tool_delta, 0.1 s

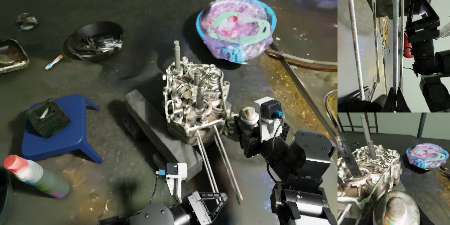R 156 484 326, -34 16 92, 94 -2 35, 47. L 74 519 138, 87 23 44, 27 -96 -2, 5. Camera 738, -6 81 59, 100 8 0

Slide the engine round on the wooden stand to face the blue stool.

R502504492495503502454 L497480492512495504495
